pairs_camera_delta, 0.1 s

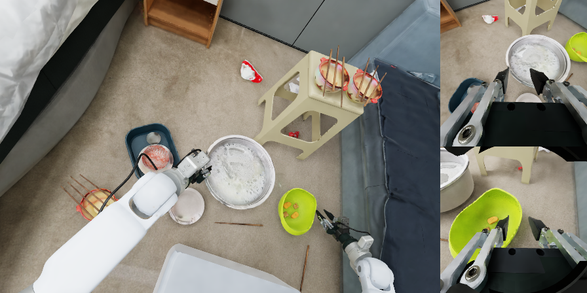R 471 304 1006, -24 -48 85, 96 0 27, 43. L -50 54 769, 35 -19 92, 67 73 -11, 45. Camera 1025, 26 -36 -90

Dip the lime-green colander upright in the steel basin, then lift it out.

R: position x=+1 y=+1 z=+4 rotation rx=-0.5 ry=+0.8 rz=+1.6 grip=-1 | L: position x=-1 y=+0 z=+0 grip=-1
